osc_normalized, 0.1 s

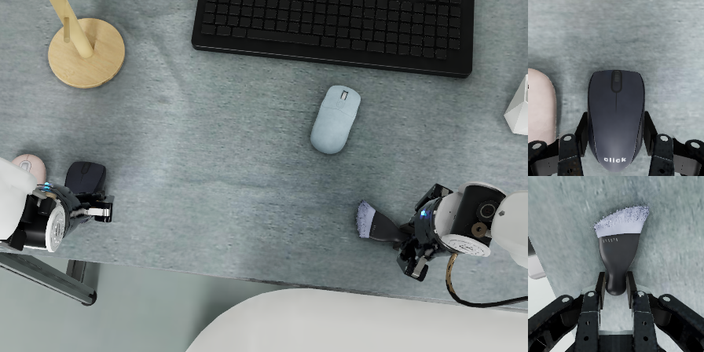R 309 -165 14, 6 20 -98, 95 -31 0, 27. L 336 313 16, 42 -2 -91, -4 -100 0, 54. Camera 94 25 981, 29 2 -96, 8 -100 0

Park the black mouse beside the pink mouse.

[0.000, 0.000, 0.000, 0.000, 0.000, 0.000, 1.00, 0.000, 0.000, 0.000, 0.000, 0.000, 0.000, -0.55]
